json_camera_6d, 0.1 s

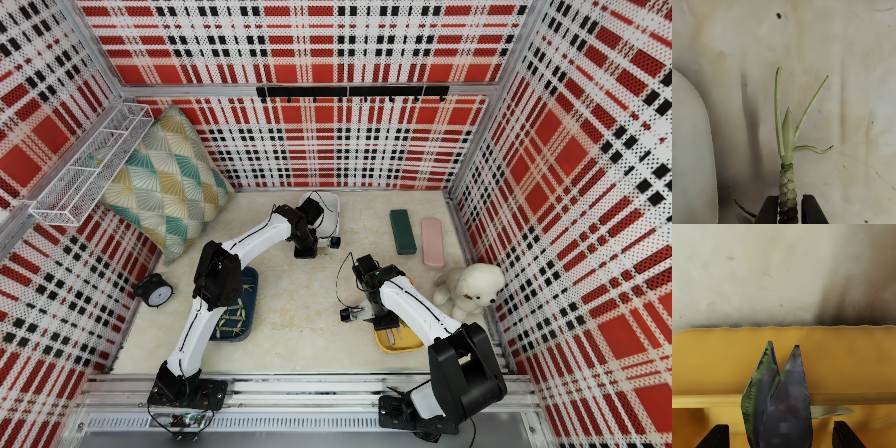R 141 270 828, 20 56 81, -14 -80 59, 51. L -82 106 993, 21 52 83, -4 85 -52, 11. Camera 892, 0 -61 -79
{"right": {"position": [0.141, 0.270, 0.828], "rotation": [-0.970, 0.231, 0.076, -0.144, -0.796, 0.588], "gripper": 0.051}, "left": {"position": [-0.082, 0.106, 0.993], "rotation": [0.976, -0.074, -0.204, -0.044, 0.853, -0.519], "gripper": 0.011}}

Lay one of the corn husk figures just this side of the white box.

{"right": {"position": [0.141, 0.270, 0.828], "rotation": [-0.970, 0.231, 0.076, -0.144, -0.796, 0.588], "gripper": 0.050}, "left": {"position": [-0.084, 0.122, 1.007], "rotation": [0.981, -0.063, -0.182, -0.047, 0.839, -0.542], "gripper": 0.008}}
